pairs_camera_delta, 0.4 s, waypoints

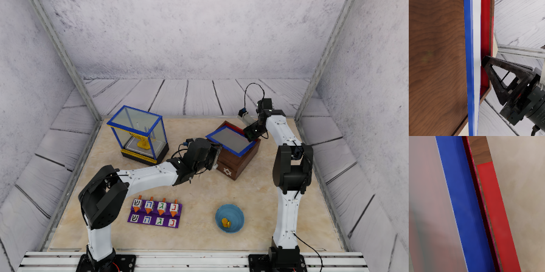R 202 -2 1021, -30 28 91, 79 -46 41, 0. L 59 54 882, 56 -28 78, 25 -84 -48, 35. Camera 879, 0 -65 -76

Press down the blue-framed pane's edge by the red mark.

R: position x=+0 y=+9 z=+7 rotation rx=+1.1 ry=+0.2 rz=-0.5 | L: position x=-1 y=-2 z=-3 rotation rx=+0.5 ry=+0.6 rz=-0.6 grip=+1
